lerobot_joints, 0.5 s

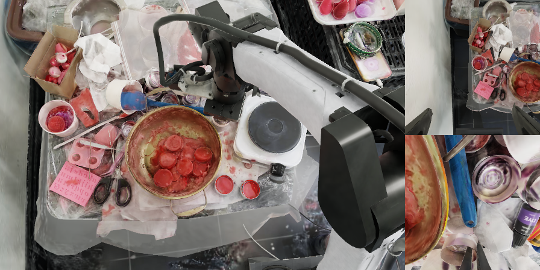R joints 22 117 85 -58 3 -47, 353 -94 42, 2 -3 -100, 93 -35 3, 4. L joints 13 78 99 -84 7 11, 277 273 317, 47 -2 -88, -1 -100 2, 92. Camera 106 6 678, 29 -8 -95, -9 -99 5
{"right_j1.pos": 21.9, "right_j2.pos": 116.9, "right_j3.pos": 84.7, "right_j4.pos": -58.1, "right_j5.pos": 2.7, "right_j6.pos": -47.0, "right_grip.pos": 4, "left_j1.pos": 12.8, "left_j2.pos": 77.8, "left_j3.pos": 98.8, "left_j4.pos": -84.4, "left_j5.pos": 7.4, "left_j6.pos": 11.4, "left_grip.pos": 100}

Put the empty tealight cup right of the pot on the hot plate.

{"right_j1.pos": 20.4, "right_j2.pos": 114.2, "right_j3.pos": 95.7, "right_j4.pos": -72.2, "right_j5.pos": 2.5, "right_j6.pos": -44.8, "right_grip.pos": 0, "left_j1.pos": 12.8, "left_j2.pos": 77.8, "left_j3.pos": 98.8, "left_j4.pos": -84.4, "left_j5.pos": 7.4, "left_j6.pos": 11.4, "left_grip.pos": 100}
